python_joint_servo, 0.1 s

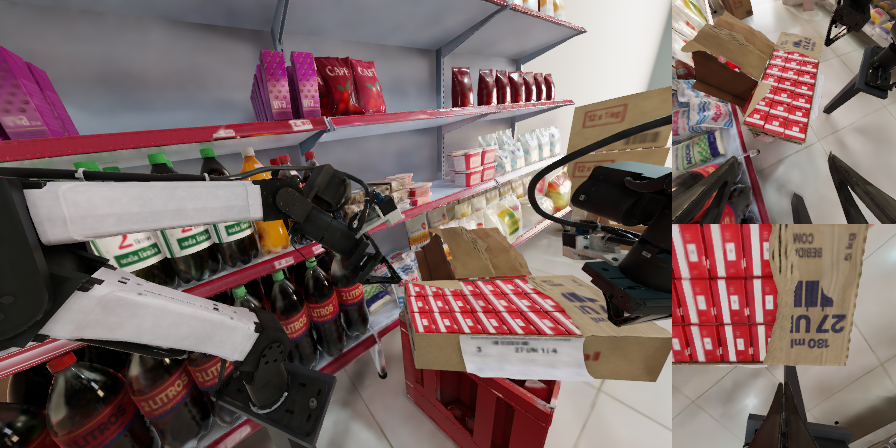R joints 22 65 42 -55 3 10, 198 -232 495, 23 3 -97, 20 -98 1, 0. L joints -32 51 41 -38 23 24, 184 106 581, 31 -66 -69, -90 -43 1, 91. Camera -152 44 789, 87 39 -30, 35 -92 -18
right.servo_j([0.376, 1.131, 0.729, -0.951, 0.059, 0.174])
right.gripper.move(0.000)
left.servo_j([-0.563, 0.896, 0.709, -0.661, 0.408, 0.411])
left.gripper.move(0.091)

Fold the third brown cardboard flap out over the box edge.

right.servo_j([0.393, 1.086, 0.589, -0.879, 0.042, 0.188])
left.gripper.move(0.092)
